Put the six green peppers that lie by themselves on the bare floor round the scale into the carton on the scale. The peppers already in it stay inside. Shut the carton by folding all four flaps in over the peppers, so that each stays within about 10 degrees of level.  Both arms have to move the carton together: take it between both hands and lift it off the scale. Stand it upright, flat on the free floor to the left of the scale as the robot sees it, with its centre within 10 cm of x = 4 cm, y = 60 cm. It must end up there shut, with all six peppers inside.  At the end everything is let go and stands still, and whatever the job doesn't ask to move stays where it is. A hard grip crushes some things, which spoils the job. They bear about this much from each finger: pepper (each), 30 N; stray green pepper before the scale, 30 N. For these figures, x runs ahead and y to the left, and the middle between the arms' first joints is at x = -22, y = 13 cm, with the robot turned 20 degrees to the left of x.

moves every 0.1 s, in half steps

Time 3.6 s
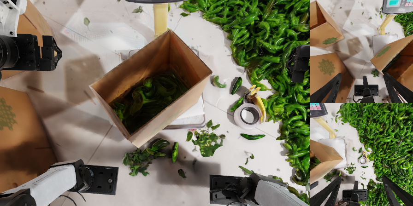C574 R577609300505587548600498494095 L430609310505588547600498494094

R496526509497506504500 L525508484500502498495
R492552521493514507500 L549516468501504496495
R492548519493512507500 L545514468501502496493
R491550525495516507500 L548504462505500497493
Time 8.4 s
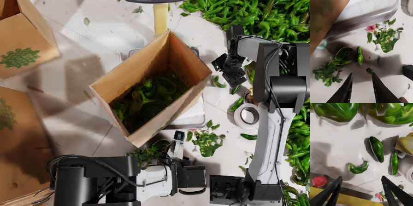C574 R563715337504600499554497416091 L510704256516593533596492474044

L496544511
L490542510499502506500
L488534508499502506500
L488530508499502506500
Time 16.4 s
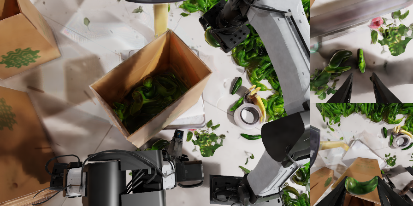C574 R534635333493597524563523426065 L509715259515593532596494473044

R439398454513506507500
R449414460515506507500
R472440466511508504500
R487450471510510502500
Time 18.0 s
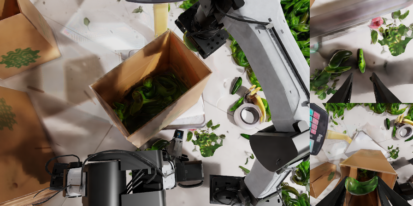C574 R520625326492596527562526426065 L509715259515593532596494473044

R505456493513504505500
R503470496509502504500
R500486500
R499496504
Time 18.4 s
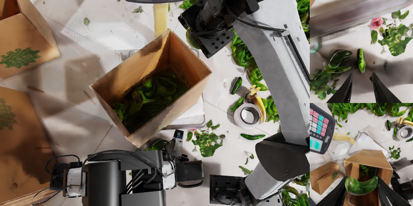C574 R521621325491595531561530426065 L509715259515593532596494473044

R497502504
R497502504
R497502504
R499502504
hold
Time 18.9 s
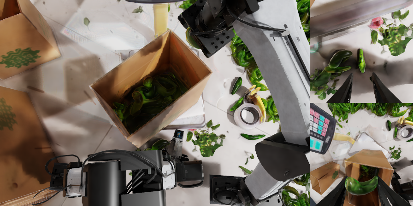C574 R520620325491594532561531427065 L509715259515593532596494473044

hold
R474506485 L504524503492496499500
R449510470500498498500 L509548506486492497500
R449512468 L507550505486492497500
R450526464 L509548504488494498500
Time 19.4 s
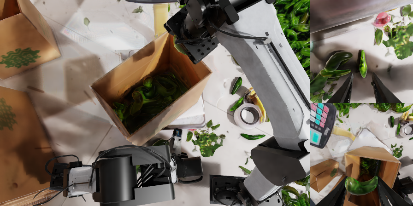C574 R512622321490594531564530429065 L509720260513595530597494476044

R459534470498504498500 L516538503491498494500
R461538470 L520536504493498495500
R454548473 L513534505494498497500
R456558475502504498500 L510528502
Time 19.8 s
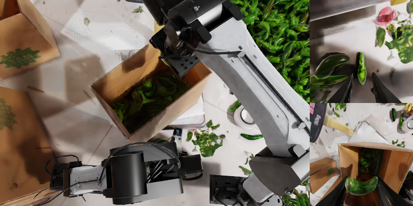C574 R504630316492595529564528429065 L510724261514595529597492478044

R463556481 L508522501
R464558485504504499500 L506522501496500499495
R464560485 L504522501496500499495
R466560483504504499500 L504522501496500501493
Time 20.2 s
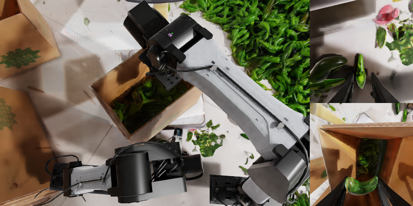C574 R498641312493596529565526429065 L511726261515595529597491478038

R469564482 L502518500496500501493
R468566484504504501500 L502516500496500501493
R472568485 L500514500496502501493
R476572487502504498500 L498514500496502501493
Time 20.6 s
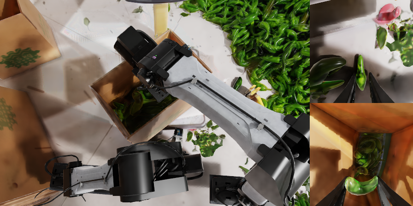C574 R492651308493595530565527429065 L511727261515595529597491478028

R477582492 L500514498496502501493
R481588490 L498514498496500501493
R487600495 L498512498496500501493
R490606498 L498510498496500501493
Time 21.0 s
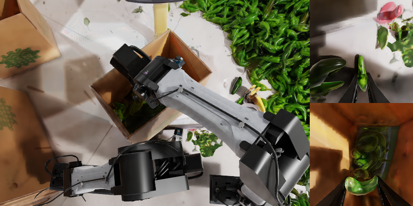C574 R488662306493595530564528429065 L511727261515595528597492478020

R496586501 L496510497498500502493
R499574504 L496510497498500502493
R499566506 L496510497498500502495
R504554503499500496515 L496510497498500502507
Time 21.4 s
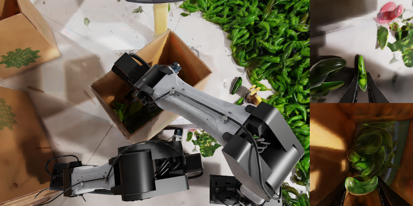C574 R487670307492595531564529429067 L511727261515595528597492478020

R509546498495500493515 L498510498
R514498492495500493510 L494478491
R520458490496500491500 L488448486498502500500
R530414493496500491500 L487404483498504498500
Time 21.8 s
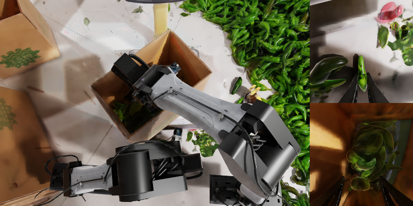C574 R486670307493595531564528428079 L510725261514595527597492478020

R536374501498500491500 L487368483498508498500
R553358510498500489500 L494352491501512496500
R571362513494498487500 L483354493502516502500
R591386515492498480495 L468364496502518509500
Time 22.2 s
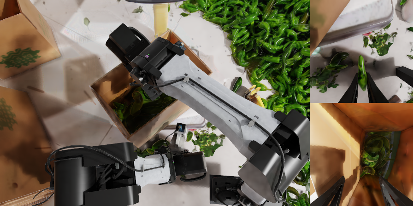C574 R489646313491593534562532429078 L513701261523593528595485473020

R601406513488494477495 L460368498502520513500
R607420514486492475493 L465368502502520513500
R609430516486490477493 L476362508502520513500
R605458514484486479493 L480374510502516511500
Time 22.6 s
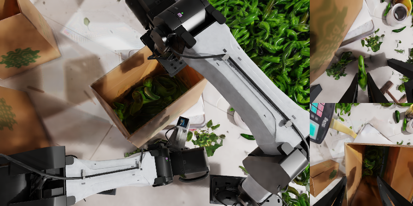C574 R503627320495593537563532429069 L512680262525593527593486465020

R599488506482484478493 L478390508502514513500
R589508501479482480493 L475404505502514513500
R556514494480484486493 L475436501502510513500
R554516496485484491493 L479430504500508508500
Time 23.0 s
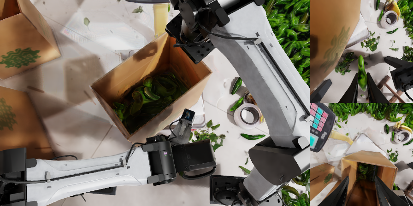C574 R516624323500594533567525430059 L511667263522594527591490460020

R559524499487482495493 L482420507501508506500
R573530500487482495493 L490400512502508502500
R559518499490484498495 L493418507502506498500
R551516497494484501494 L488420508502508500500
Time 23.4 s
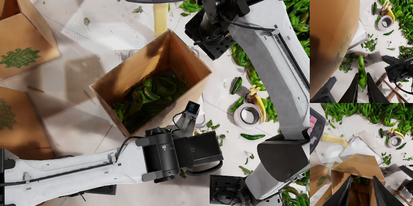C574 R527628325502596528570519431050 L512656266522594527590491457020

R550524495495480503495 L482420511501508504500
R560538495491480502500 L484402517502508502500
R547528499495484503500 L488422512502506500500
R540534503495484503500 L479430514502506502500
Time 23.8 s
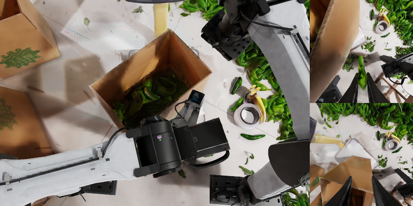C574 R537633325501597525573517434047 L512644269523594527589492455020

R536542501493482505500 L472430517501508504500
R545554500491482504500 L474410528502508502500
R537540499493486505500 L484428519502506500500
R534546502491486502500 L478436520500508502500
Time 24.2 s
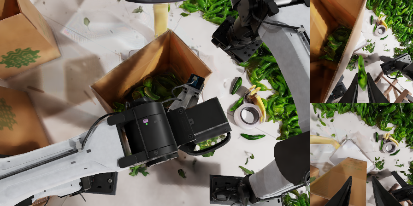C574 R544640326500598522576514436047 L510632273524593528588492453020

R531554506491484502500 L471446523499508506500
R535568507487484502500 L471436533499508504500
R543584508482486501500 L469438543500510502500
R542596512478486500500 L464448550500510502500
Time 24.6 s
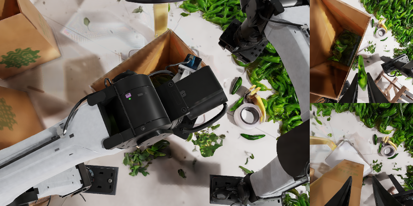C574 R550647328500598519579512440047 L507623281523593528588492453020

R535598511477486502500 L462460550499510504500
R533600508475486501500 L476474528499510504500
R533598506475486501500 L489484506498512502500
R531594506475488501500 L498492491498510500500
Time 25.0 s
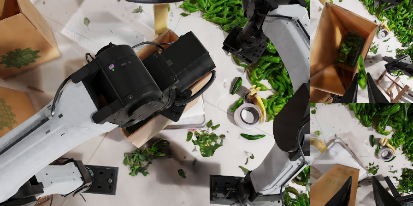C574 R556660331501600509581505442047 L503621287522594526587494450020

R533594508477488502500 L498490491498506500500
R532588512479488502500 L499490496
R534580515482488501500 L499490496
R536582513482488501500 L500490498
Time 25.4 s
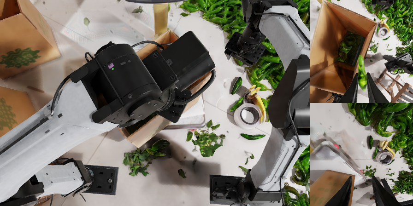C574 R562673334501600500583499445047 L503620286522594525586494449020

R539586509480488500500 L500492498
R539584507478488500500 L500492500
R542588504478488500500 L500496500
R541588498478488500500
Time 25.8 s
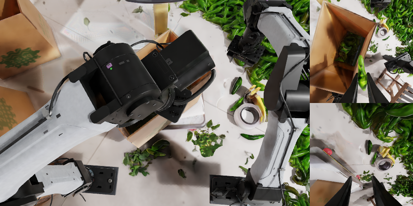C574 R568685338502600493585495448047 L503620286522594525586493449020

R540584491478488500500
R539588489477488502500
R537588489477488502500
R534586484477490502500
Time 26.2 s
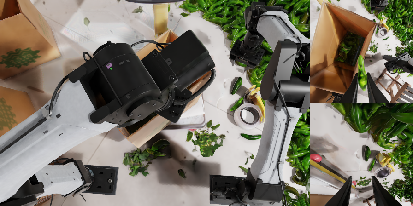C574 R573698341503599488587492452047 L503620286522594525586493449020

R524566478481492503500
R515556472483492503500
R511548472485494503500
R509552475487494504500
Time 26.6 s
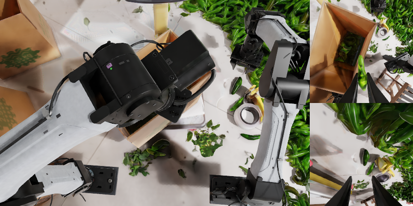C574 R576704340503599484589490455047 L503620286522594525586493449020

R509554473487496504500
R509550475487496502500
R509542475487498502500
R507540473487498502500
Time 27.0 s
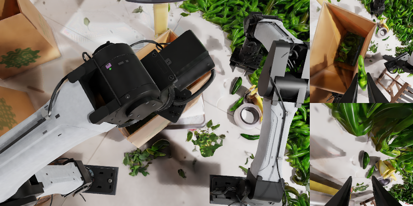C574 R577709340504599483589489456047 L503619286522594525586493449020

R507540473487498504500
R507540475487498504500
R507538473487498504500
R505532474489498504500
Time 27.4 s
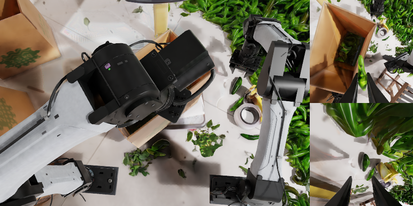C574 R577712339503598482589489456047 L503619286523594525586493449020

R505524474489498504500
R503522474489498504500
R501520472487498504500
R501520472487498504500
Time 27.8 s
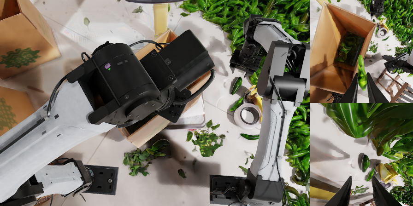C574 R578712340504598483589489456047 L503619286523594525586493449020

R501520472487498504500
R501518474489500502500
R500512478491500502500
R499504486494500501500
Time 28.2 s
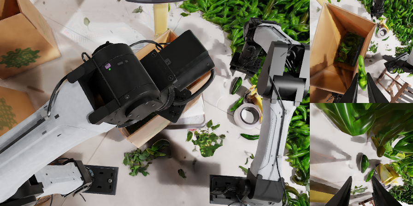C574 R578714338503598480589488457047 L503619286523594525586493449020

R496502487
R496502489
R497502493
R499504496
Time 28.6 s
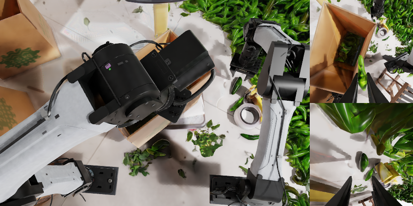C574 R578714337503598478590488457047 L503619286523594525586493449020

R498504498
R498502498
hold
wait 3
R501500496510500492500 L489512524504512501500
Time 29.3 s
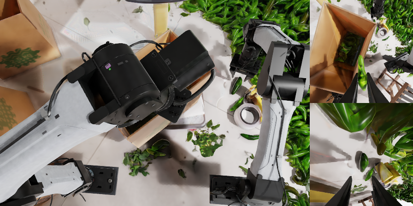C574 R578715336503597477590488457047 L503620286523594525585493448020

R500502492519500483500 L477524548507524503500
R502494500522502482500 L479522549506524503500
R505474540537502478500 L489532545508530501500
R509466569550500475500 L500546541508536500500
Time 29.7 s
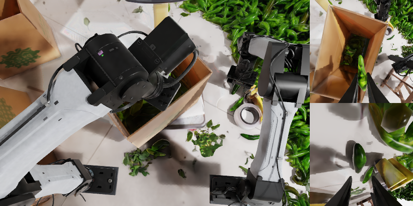C574 R577720327509597476589482458047 L498625294521594525581497442020

R511468559548502474500 L498558540508536500500
R514486554541502477500 L502562543509534498500
R516502556538502481500 L513562539511536494500
R516508554536502482500 L516558536511534494500
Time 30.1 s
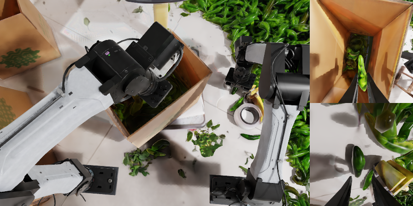C574 R578723327517598487587479456047 L495639299521595523573500431020

R515506552531502488500 L520562534513534494500
R513504551526502491500 L522562537516536493500
R511502549522502492500 L522566533513534494500
R511506539518502493500 L522568533513534494500
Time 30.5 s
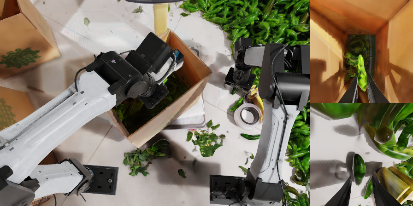C574 R579725330520598494587479455047 L495650302524594523562503422020

R509510528513502494500 L526572535515536495500
R508512524509502496500 L526578533513536496500
R508512522509502496495 L527584530513532498500
R508510522509502498495 L531582530513530498500
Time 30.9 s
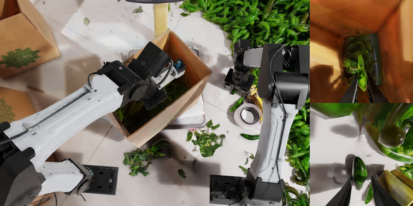C574 R580727330521598494587479455043 L496663305526593524550508414020

R509506526511502496493 L529578528513528496500
R507504528511502496493 L530580526511524496500
R505506527511500496493 L528582526509520496500
R505506525509500498493 L526564523507516495500
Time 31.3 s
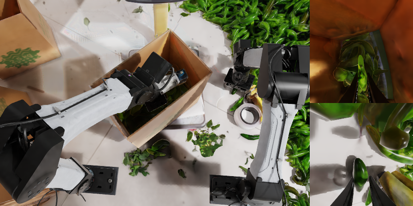C574 R580728330521598495587479454034 L497677307527593524542511410020

R506506523509502498493 L525554521505510495500
R506506522509502498493 L523546519505508493500
R506506522509500498493 L516542513503506496514
R506506520507500497493 L505536505500504500514
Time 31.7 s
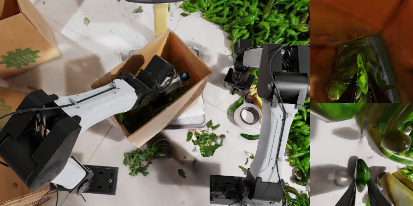C574 R580728331521598496587479454025 L501682309532591525539512409029

R505504519507500497493 L494496499499502504509
R505504519507500497493 L493454497
R505504517507500497495 L491444496
R505504515507500497507 L492418499500500498500
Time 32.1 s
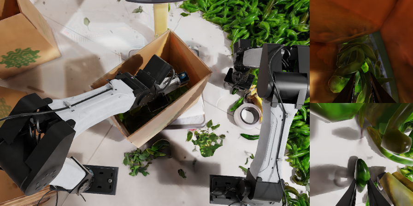C574 R580728331521598496587479454024 L499678308531592525539512409033

R505504515507500497500 L490410500
R505504517507500497500 L485406493496498499500
R505504515507500497500 L488430490
R497474516507502497500 L485414483492496500500
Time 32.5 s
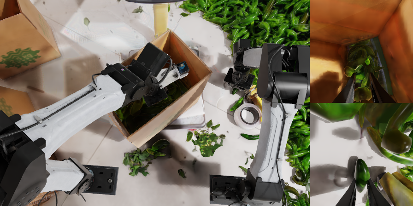C574 R580728331521598496587479454025 L498664309532591528540513409033

R491444517509502498500 L480394478490494500500
R481402515510502500500 L479364470490490500500
R468362516512502500500 L480348464491486496500
R456330518518504503500 L485366438488486500500
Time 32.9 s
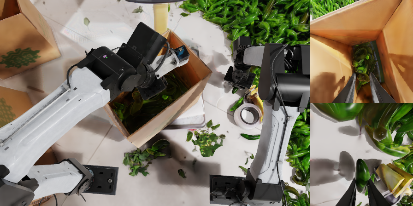C574 R577719331521598497586480454025 L497642308534589530545513412033

R450324519519504506500 L489388417485486505500
R452348505517506507500 L500426404486488510500
R455374491511506508500 L506450403490488510500
R456392484508506510500 L507466412494486511500
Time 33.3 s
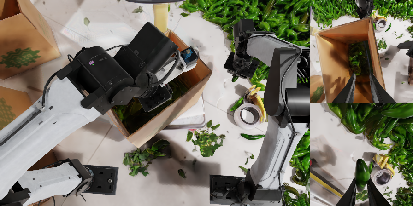C574 R571698334520598505586485451025 L499629294532591527547510412033

R456394484508506510500 L509478418500486510507
R456388488510506510500 L516482424504484509507
R454382493514506511500 L518488424507484507500
R454382495514506511500 L517504430509484508500
